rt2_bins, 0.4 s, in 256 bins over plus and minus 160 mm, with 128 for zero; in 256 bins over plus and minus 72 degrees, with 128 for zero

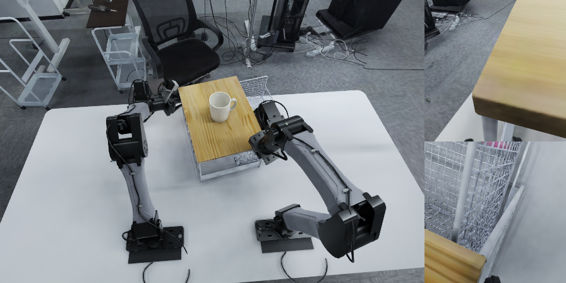R 233 -153 167, 27 9 -96, -85 -45 -28, 0. L 553 127 106, 42 -84 -34, -89 -45 1, 28. Camera -127 26 854, 52 -2 -85, -7 -100 -1

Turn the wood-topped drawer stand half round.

0 128 128 128 128 128 128 255 128 128 127 128 129 128 176
